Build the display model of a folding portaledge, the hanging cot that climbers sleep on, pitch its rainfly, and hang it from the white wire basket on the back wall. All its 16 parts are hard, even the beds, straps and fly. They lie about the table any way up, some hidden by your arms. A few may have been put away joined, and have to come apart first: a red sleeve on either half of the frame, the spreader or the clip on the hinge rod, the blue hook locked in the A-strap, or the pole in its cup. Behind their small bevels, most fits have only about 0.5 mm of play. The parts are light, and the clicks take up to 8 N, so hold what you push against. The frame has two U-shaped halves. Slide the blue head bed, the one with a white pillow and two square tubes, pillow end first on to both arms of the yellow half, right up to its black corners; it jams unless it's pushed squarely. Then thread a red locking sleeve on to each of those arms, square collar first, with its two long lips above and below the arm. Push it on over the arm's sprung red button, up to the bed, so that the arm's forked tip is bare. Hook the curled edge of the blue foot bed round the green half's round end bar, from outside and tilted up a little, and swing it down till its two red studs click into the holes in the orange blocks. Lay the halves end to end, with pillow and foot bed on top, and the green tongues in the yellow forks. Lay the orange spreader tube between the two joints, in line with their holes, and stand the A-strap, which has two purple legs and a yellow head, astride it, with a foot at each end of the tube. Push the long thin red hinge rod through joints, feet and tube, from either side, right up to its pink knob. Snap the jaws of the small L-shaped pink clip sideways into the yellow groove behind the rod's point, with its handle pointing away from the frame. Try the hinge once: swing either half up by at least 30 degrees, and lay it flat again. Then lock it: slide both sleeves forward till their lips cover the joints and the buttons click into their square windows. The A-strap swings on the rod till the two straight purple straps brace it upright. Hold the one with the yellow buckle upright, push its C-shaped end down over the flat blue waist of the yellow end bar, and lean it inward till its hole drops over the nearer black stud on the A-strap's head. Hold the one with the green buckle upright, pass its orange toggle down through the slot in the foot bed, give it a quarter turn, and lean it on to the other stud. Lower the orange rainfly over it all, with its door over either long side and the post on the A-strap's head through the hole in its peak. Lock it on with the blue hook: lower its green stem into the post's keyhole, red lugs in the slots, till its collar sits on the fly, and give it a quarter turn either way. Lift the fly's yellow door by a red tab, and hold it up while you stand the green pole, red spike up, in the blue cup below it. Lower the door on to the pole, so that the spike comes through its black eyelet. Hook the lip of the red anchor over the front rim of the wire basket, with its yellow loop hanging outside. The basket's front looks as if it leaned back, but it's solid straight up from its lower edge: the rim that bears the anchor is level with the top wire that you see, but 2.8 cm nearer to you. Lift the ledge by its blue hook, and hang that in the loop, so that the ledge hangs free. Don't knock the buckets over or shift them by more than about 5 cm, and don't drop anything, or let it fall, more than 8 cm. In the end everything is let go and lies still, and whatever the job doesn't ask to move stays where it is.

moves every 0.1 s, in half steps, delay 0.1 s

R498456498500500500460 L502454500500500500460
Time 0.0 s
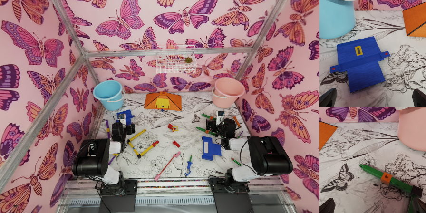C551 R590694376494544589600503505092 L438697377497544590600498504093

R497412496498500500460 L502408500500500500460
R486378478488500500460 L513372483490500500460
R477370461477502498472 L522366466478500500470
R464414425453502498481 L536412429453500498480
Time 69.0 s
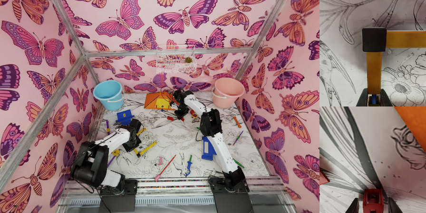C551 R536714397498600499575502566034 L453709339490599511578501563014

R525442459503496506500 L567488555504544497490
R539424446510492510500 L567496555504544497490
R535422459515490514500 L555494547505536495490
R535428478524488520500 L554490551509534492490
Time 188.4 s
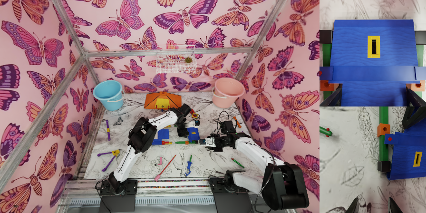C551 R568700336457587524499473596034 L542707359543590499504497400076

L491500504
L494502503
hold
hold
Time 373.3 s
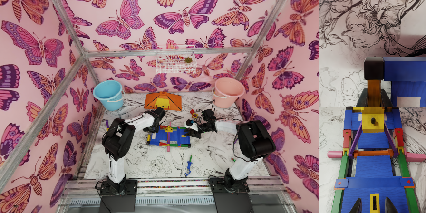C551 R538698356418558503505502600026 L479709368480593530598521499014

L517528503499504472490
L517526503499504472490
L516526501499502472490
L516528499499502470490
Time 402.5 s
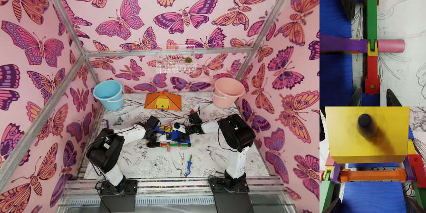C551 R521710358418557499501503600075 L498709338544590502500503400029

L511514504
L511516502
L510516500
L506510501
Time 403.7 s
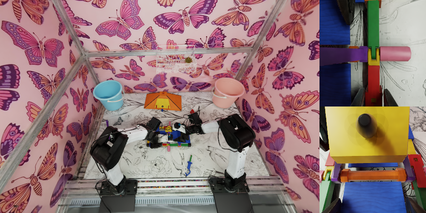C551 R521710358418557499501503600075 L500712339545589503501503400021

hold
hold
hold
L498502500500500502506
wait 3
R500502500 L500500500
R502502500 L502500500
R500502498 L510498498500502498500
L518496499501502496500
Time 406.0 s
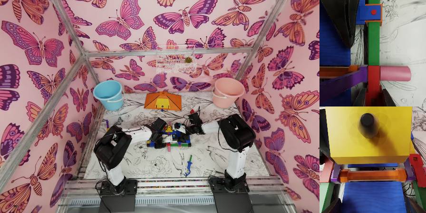C551 R521710358418557500501502600075 L507712338544589504502504400019

R502502502 L511496502500502498500
R503502504 L504498501498502500500
R503502504 L502500502
hold
L503498504
L503500504
L505498503
L505498503
L503498504
L503500504
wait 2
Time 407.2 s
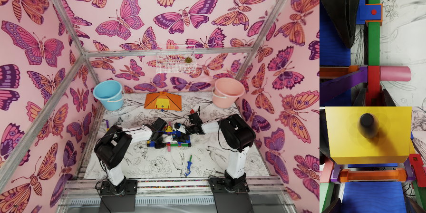C551 R521710358418557500502502600075 L507712338544590504502503400019

hold
hold
hold
hold
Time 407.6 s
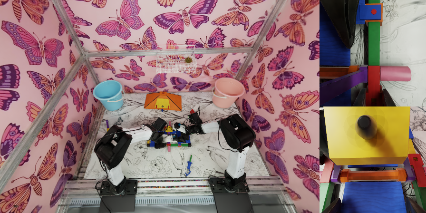C551 R521710358418557500502503600075 L507712338544590503502503400019

L500500502500500500514
L498500500500498500511
L498496502502498500506
L501490504
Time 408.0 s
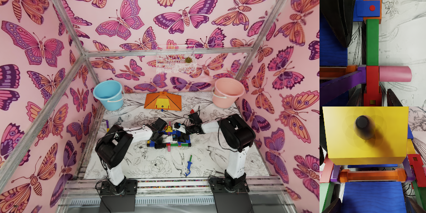C551 R521710358418557499501503600075 L506714338543590503502502400030

L494490503
L489490504
L491490504
L488492500
L482490501
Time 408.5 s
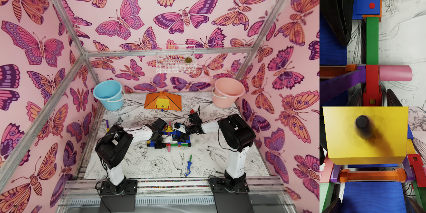C551 R521710358418557499501503600075 L506714338542591503502502400030

L478490502
L480488502
L488484502503502493500
L494482501505502493500
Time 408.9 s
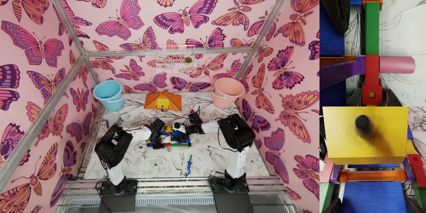C551 R521710358418557499501503600075 L503715338541591502503501400030

L498480500503502493500
L500480500503502493500
L500480500503502493500
L500480502503502493500
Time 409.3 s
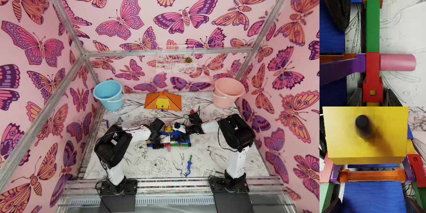C551 R521710358418557499501503600075 L503715338541591503502502400030

L500482500503500493500
L502488500
L502496498
L502500498
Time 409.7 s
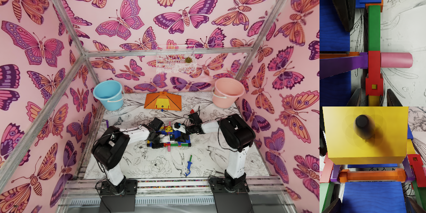C551 R521710358418557499501503600075 L503713339544590504502503400030

hold
hold
hold
hold
L500500500500500500484
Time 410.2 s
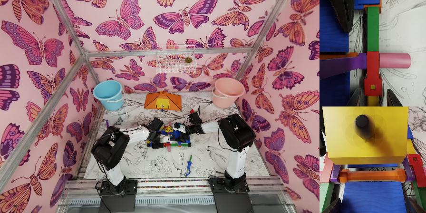C551 R521710358418557499501503600075 L503713338544590503502503400030

L500500500500500500484
L500500500500500500492
hold
hold
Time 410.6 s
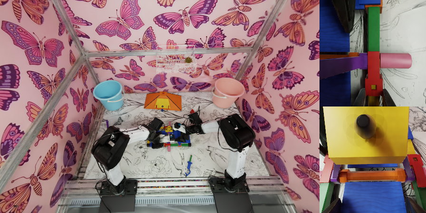C551 R521710358418557500501502600075 L503713339544590504502503400019

hold
L500500500500500500506
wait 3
R500500498 L504500497
R498500498 L507500495500502500500
R497500496 L515498495500504498500
R495500495 L524494496499504494500
R497500494 L530494499501504494500
R497500496 L536492498501504492500
R497500496 L538492497501504492500
R497500496 L536492498501504492500
R497500496 L534492498499504492500
L530494499499504492500
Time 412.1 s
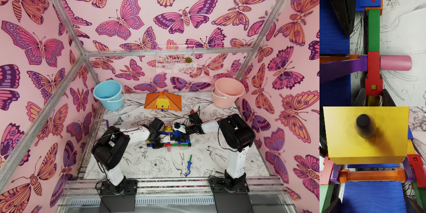C551 R521710358418557500501502600075 L503713339544590504502504400019

R498500498 L528494499499504494500
R500500498 L522496500499502496500
R500500500 L516498501498502498500
R502500500 L511500502498500500500
L511498502
L511498504
L511498504
L511498504
L511498504
L511498506
L511498504
L509500503
L509500503
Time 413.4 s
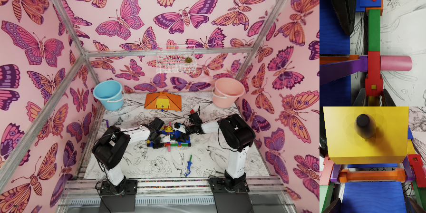C551 R521710358418557500501502600075 L503713339543590504503503400019

L509500503
L506500501
L504500501
hold
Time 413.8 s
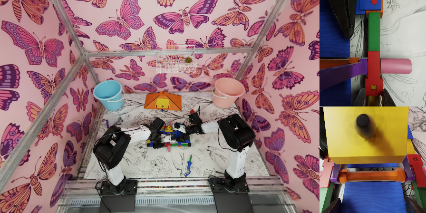C551 R521710358418557500501502600075 L504713339543590503502503400019

hold
hold
hold
hold
R497488507505500503516 L498500500500500500514
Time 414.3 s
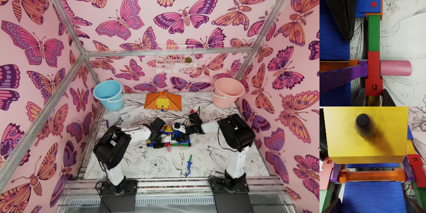C551 R521710358418557500501502600075 L505713339544590503502503400019

R493476516509498506516 L500500500500500500510
R490476514509498506512 L500500500500500500505
R491478516509498506500
R490478514509498506500 L490484500
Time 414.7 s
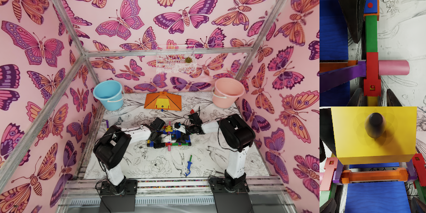C551 R521710358418557500502504600090 L505712339545589503502503400029

R493478516511498506500 L484464501
R490478514511498504500 L476440500500498502500
R492478514511496504500 L468420502500496502500
R493476516511498504500 L443430510497482505500
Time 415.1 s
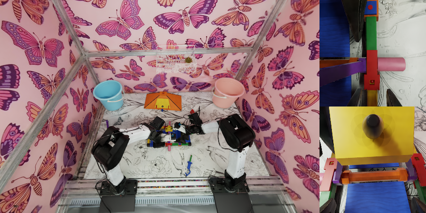C551 R521710358417556500502504600090 L504708339545589504503503400029

R497476517511498504500 L421454512491470508500
R495476515511498504500 L432482504487474508500
R506450509509498503500 L425492503486468511500
R519426503504498501500 L422492506484464511500
